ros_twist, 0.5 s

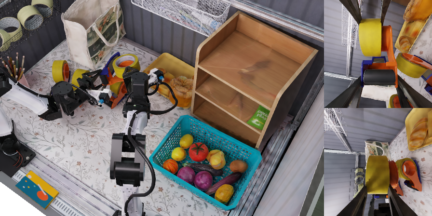R 432 11 232, 62 74 -24, -5 -27 -96, 42. L 381 115 188, 99 -12 -1, -4 -25 -97, 60. Camera -249 -593 1248, 49 33 -81, 55 -83 -1

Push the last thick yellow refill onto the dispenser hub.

right_twist: {linear: {x: 0.005, y: -0.009, z: -0.011}, angular: {x: 0.00, y: 0.00, z: 0.00}}
right_gripper: {position: 0.000}
left_twist: {linear: {x: 0.002, y: 0.003, z: 0.001}, angular: {x: 0.00, y: 0.00, z: 0.00}}
left_gripper: {position: 0.019}
